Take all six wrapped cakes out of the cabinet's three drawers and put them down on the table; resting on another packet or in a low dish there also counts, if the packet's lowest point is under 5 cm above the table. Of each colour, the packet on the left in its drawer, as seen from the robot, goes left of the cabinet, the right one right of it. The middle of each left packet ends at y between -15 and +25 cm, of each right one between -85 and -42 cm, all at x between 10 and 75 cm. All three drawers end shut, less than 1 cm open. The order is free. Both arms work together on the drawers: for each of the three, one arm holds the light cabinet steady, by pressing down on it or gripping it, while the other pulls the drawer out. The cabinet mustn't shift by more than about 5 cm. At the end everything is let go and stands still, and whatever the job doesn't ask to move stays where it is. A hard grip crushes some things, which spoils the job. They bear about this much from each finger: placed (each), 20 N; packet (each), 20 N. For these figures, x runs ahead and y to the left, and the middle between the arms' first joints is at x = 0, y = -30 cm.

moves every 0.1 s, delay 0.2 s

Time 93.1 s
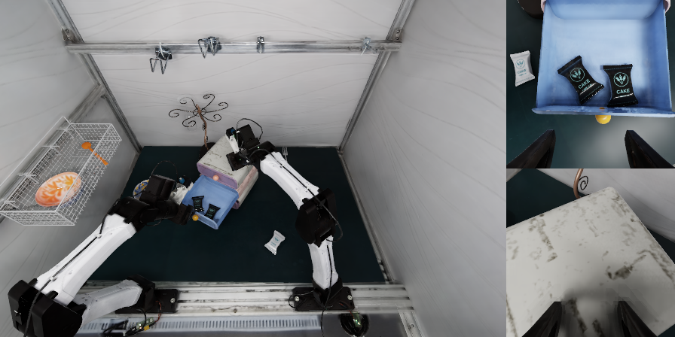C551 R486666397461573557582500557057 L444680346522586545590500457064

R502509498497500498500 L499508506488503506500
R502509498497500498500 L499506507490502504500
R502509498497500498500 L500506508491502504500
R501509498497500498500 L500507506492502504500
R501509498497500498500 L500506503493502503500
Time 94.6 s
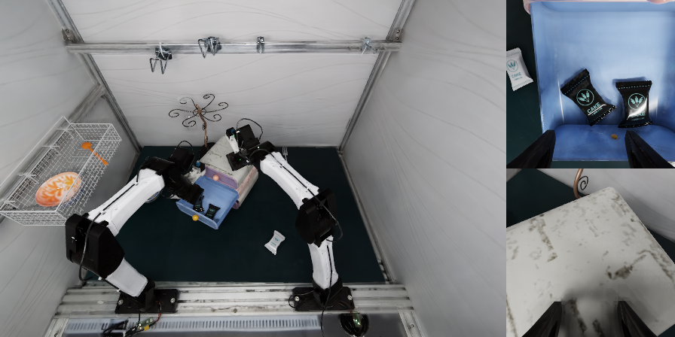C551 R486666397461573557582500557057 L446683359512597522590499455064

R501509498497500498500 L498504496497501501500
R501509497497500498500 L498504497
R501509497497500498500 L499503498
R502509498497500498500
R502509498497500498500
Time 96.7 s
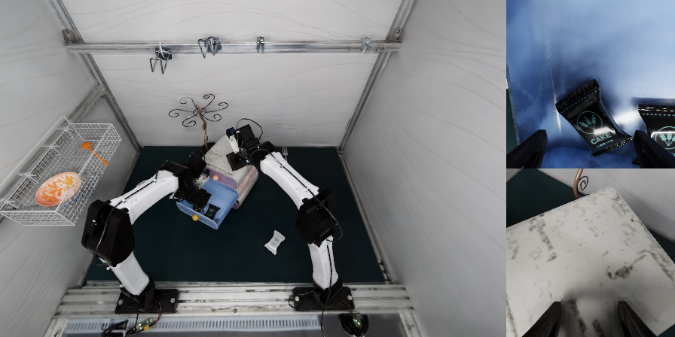C551 R486666397461573557582500557057 L446697362498598519592509462080

R502509498497500498500 L500510496
R502509498497500498500 L501506497
R501509498497500498500 L501503498
R501509497497500498500 L501501498
R501509497497500498500 L501501498
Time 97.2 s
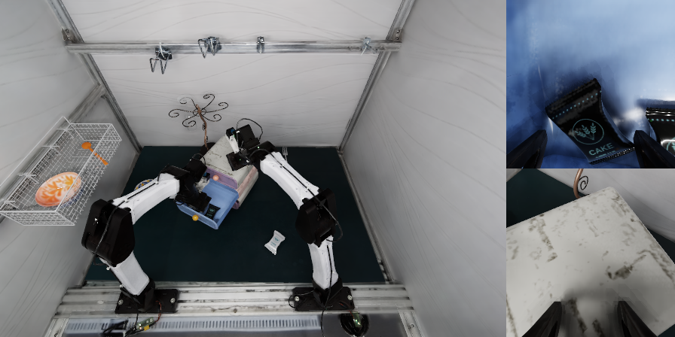C551 R486666397461573557582500557057 L446701361498598518592509462080

R502509498497500498500 L501501497
R502509498497500498500 L500501497
R502509498497500498500 L500500498
R501509498497500498500 L500498500
R501509498497500498500 L500497500
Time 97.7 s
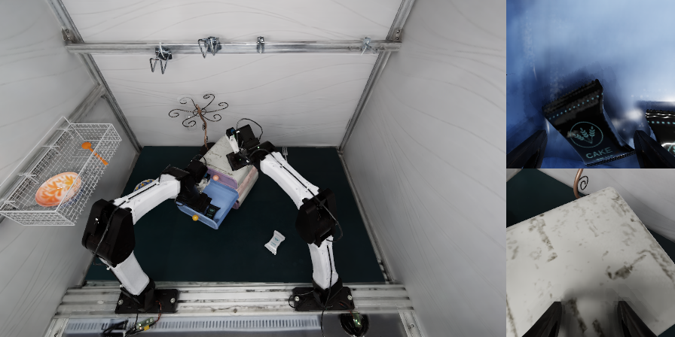C551 R486666397461573557582500557057 L446702361497598518592510463080

R501509497497500498500 L500497500
R502509498497500498500 L500497500
R502509498497500498500 L500498500
R502509498497500498500
R501509497497500498500
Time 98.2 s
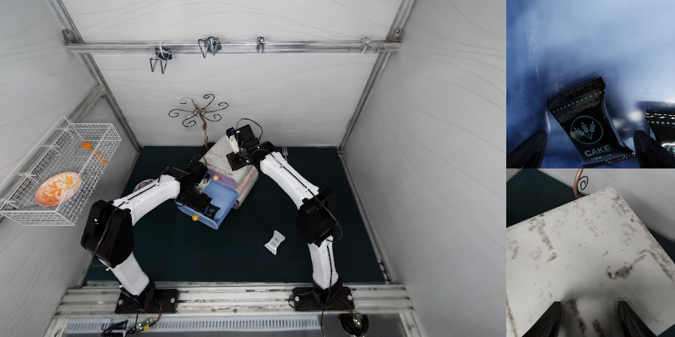C551 R486666397461573557582500557057 L446701361497598519593510464080

R501509498497500498500 L500501500500500500489
R501509498497500498500 L500502499500500500489
R502509498497500498500 L500502500500500500482
R501509498497500498500 L500502500500500500488
R501509498497500498500 L500501500500500500482
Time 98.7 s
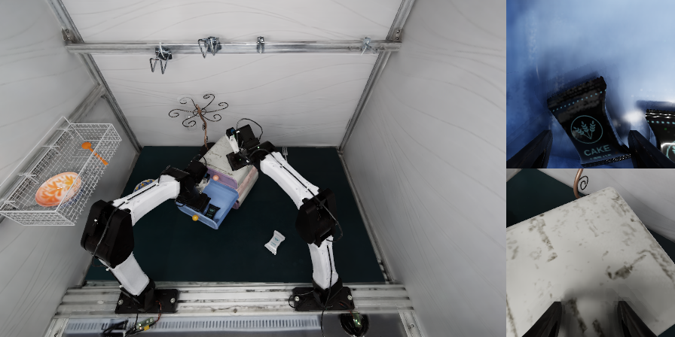C551 R486666397461573557582500557057 L446701361497598519593510464067

R501509498497500498500 L500501500500500500488
R502509498497500498500 L500501500500500500482
R502509498497500498500 L500501500500500500488
R501509498497500498500 L500501500500500500494
R501509498497500498500
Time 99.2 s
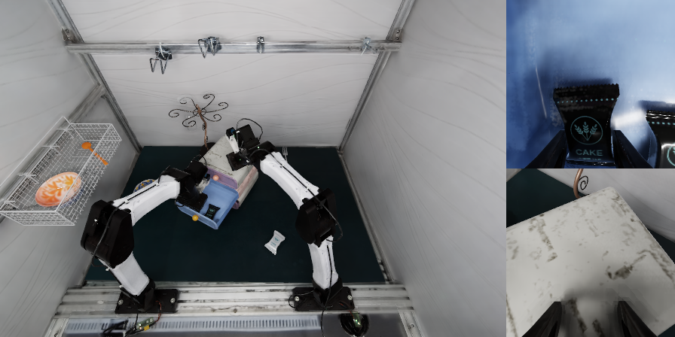C551 R486666397461573557582500557057 L446702361497598520593510464038

R501509498497500498500
R501509498497500498500
R501509498497500498500
R502509498497500498500
R502509498497500498500
R501509498497500498500
R501509497497500498500 L500500500500500500504
R501509498497500498500
R502509498497500498500 L500500500500500499495
R502509498497500498500 L500500500499500499492
R501509498497500498500 L500500499499500500495
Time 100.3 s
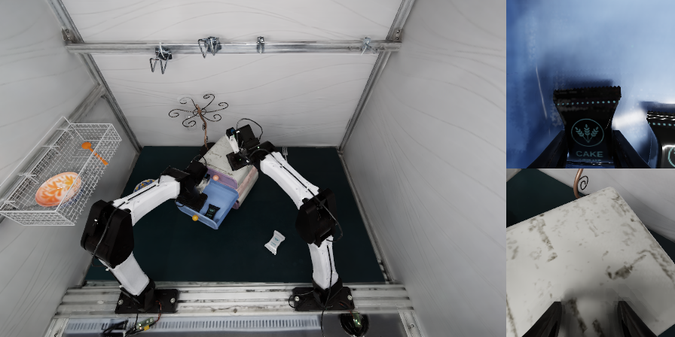C551 R486666397461573557582500557057 L446702361497598520593510464038

R501509498497500498500
R501509498497500498500
R502509498497500498500
R501509498497500498500
R501509498497500498500
R501509498497500498500
R502509498497500498500
R502509498497500498500 L500500500500500500504
R501509498497500498500
R501509498497500498500 L500500500500500500495
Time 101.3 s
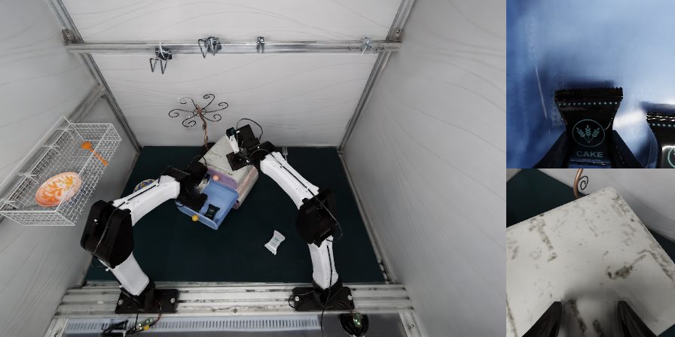C551 R486666397461573556582500557057 L446702361497598520593510464033

R501509498497500498500 L500499501500500500493
R501509498497500498500 L500499501500500500495
R501509498497500498500
R501509498497500498500
R502509498497500498500 L501500502
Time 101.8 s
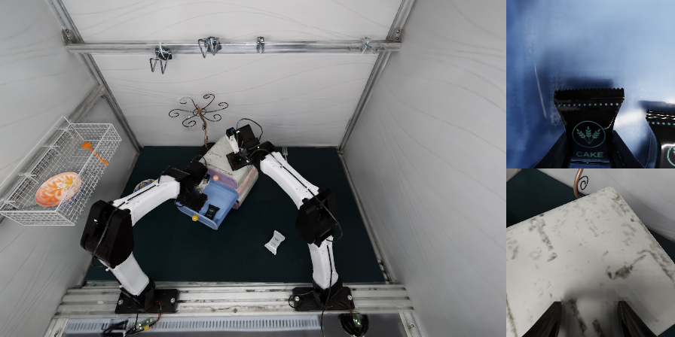C551 R486666397461573556582500557057 L446702360497598519593510464032

R502509498497500498500 L501500502501500499507
R502509498497500498500 L501500502
R501509498497500498500 L501500502
R501509498497500498500 L501500502
R501509498497500498500 L501500502
R501509498497500498500 L501500502
R501509498497500498500 L501500502
R501509498497500498500 L501500502
R502509498497500498500
R502509498497500498500
R502509498497500498500
R501509497497500498500
R501509498497500498500
R501509498497500498500 L499501498
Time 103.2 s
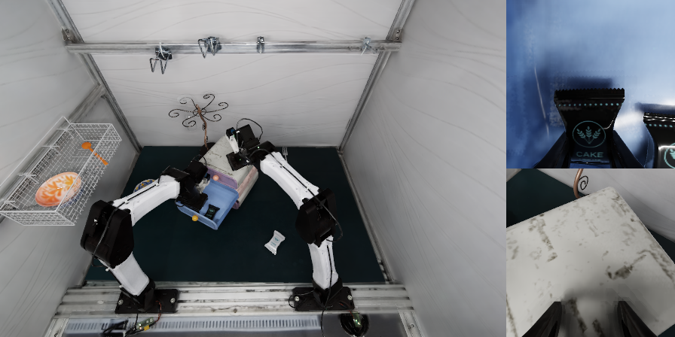C551 R486666397461573556582500557057 L446701361498598520593509464032

R501509498497500498500 L498501497
R501509498497500498500 L499501497
R502509498497500498500 L499487498501500500500
R502509498497500498500 L500473500503500499500
R501509498497500498500 L499459501505500498500
R501509498497500498500 L500445504508500496500
R501509498497500498500 L500442504509500496500
R502509498497500498500 L490449504506500497500
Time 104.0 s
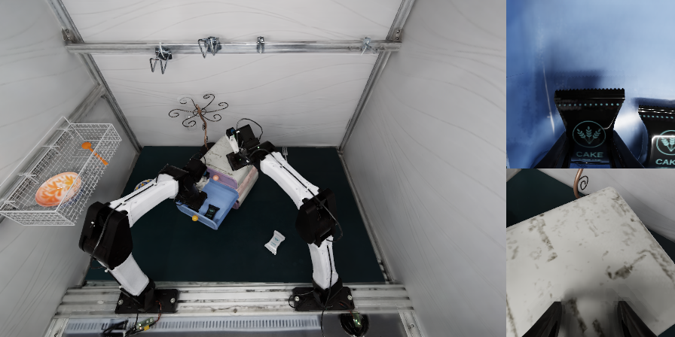C551 R486666397461573556582500557057 L446696361499598522593509464032

R501509498497500498500 L479458505504499498500
R501509498497500498500 L466473508501498499500
R501509498497500498500 L459483510
R502509498497500498500 L458491510499500501500
R502509498497500498500 L460494509
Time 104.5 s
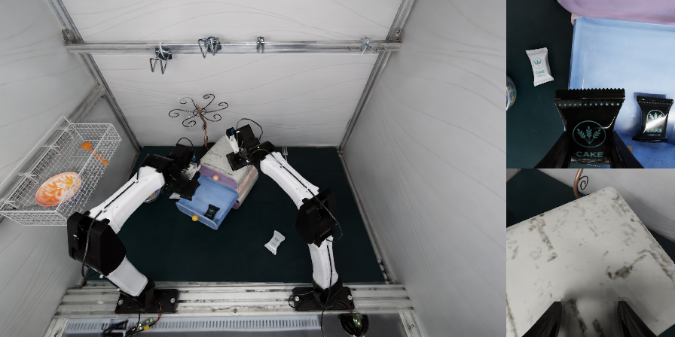C551 R486666397461573556582500557057 L440681365501596529595508468032

R501509498497500498500 L463500506499502501500
R501509498497500498500 L463507503499501501500
R498494495497500498500 L469512498498500501500
R495480493497500498500 L474516494497499501500
R492466493 L478515494498499501500
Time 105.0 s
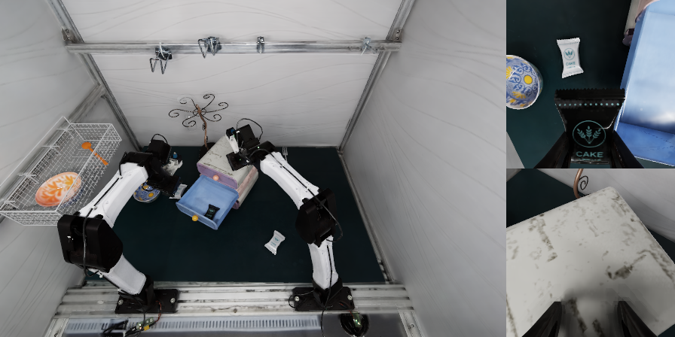C551 R486666396461573556582500557057 L422682367499596526596509473032

R483461492500504504500 L477517492499498501500
R480458488501509507500 L474520490500497501500
R479467481499516511500 L474524489500496501500
R479475479498521513500 L476525491500496501500
R479482478496525515500 L481528495502497501500
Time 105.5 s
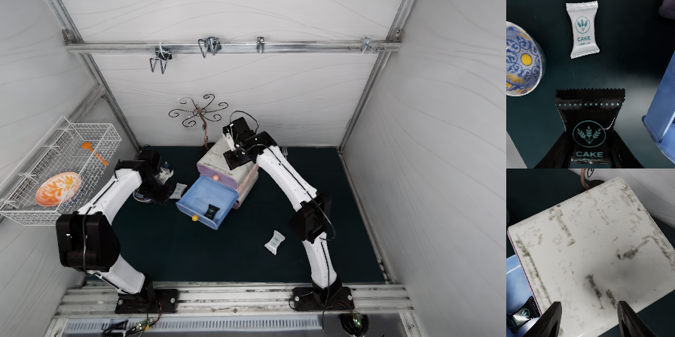C551 R485659388466580549583502555057 L412692361496598518597508478032

R480478478497528517500 L483531497502498501500
R480472478499529519500 L487534500504500501500
R481468478500530520500 L489535504505501501500
R481467478500531521500 L492538507505501501500
R481466478500531522500 L495540509504501501500
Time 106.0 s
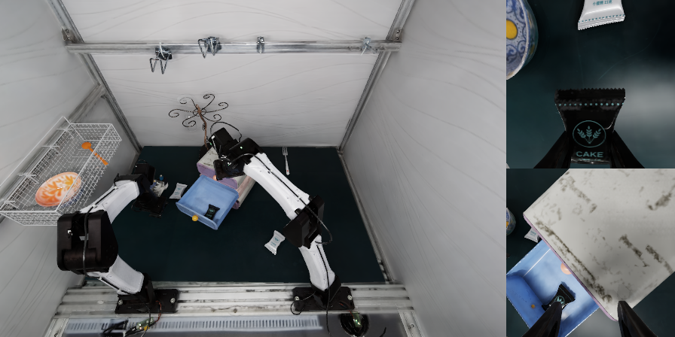C551 R479662374474586543594512532057 L405707356495599515598508482032

R480469479500530521500 L496535510504501501500
R478470480500529521500 L497528509503501501500
R475475480500528519500 L497516510504501501500
R473483480499526517500 L497509509503501501500
R471498481496525515500 L497505505502501500524
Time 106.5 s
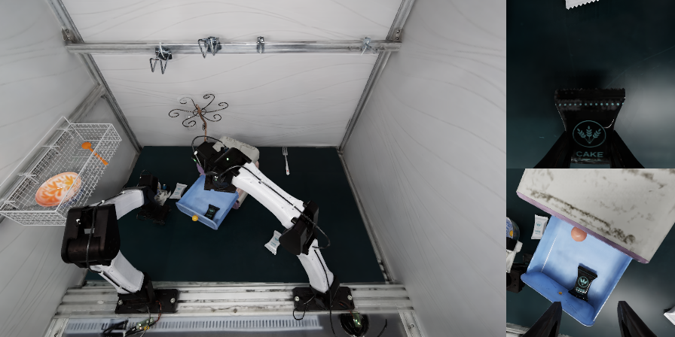C551 R474662360480589540597522500057 L404720356494598517598509482032

R470512483494524512500 L498504502500501500524
R470520490493524511500 L498504500499501500514
R469522495494523511500 L499504499
R472522504496518510507 L498491499
R474518509499513510507 L498481499
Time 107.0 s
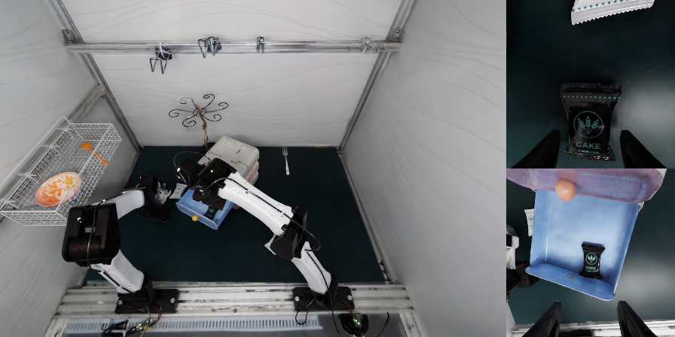C551 R469668348486593533593524472057 L404721358494598520598510482055

R475515512501509509505 L498473499
R476508513503507510500 L498474502
R476506516503505510506 L498474502
R477506517503504509506 L498478500
R477505518504504509500 L498479500
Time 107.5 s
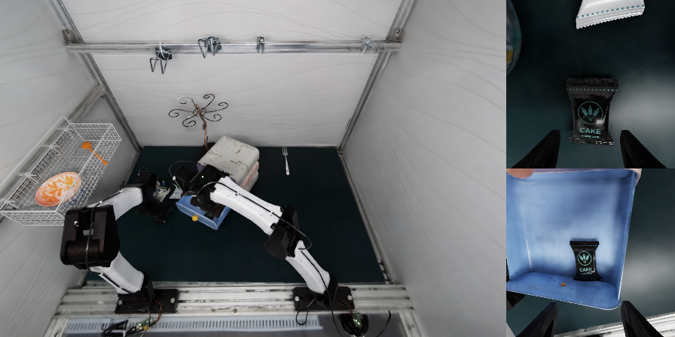C551 R467678347492596528589519460065 L404716358494598519598510482055

R476504517504504509500 L498479500
R477499518505504510500 L498480501
R478497519505504511500 L498482501
R479496519505504511500 L498482502
R478497519505504511500 L498482502
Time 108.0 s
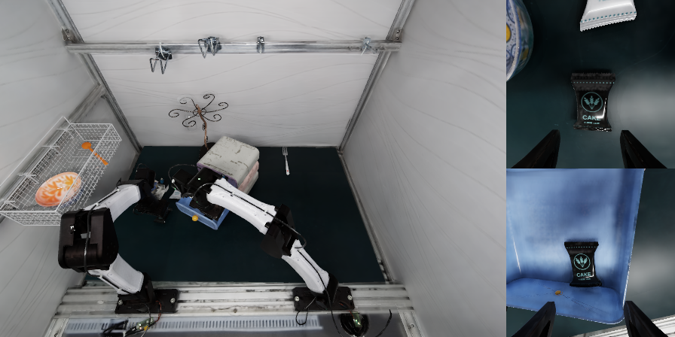C551 R466683348495597525589516458069 L404711357494598517598509482055

R478498518506503510500 L498483502
R477496517506503510500 L498486502
R478493516506503511500 L498489502
R478492515506502511500 L498490502
R479491515506502511500 L498490503
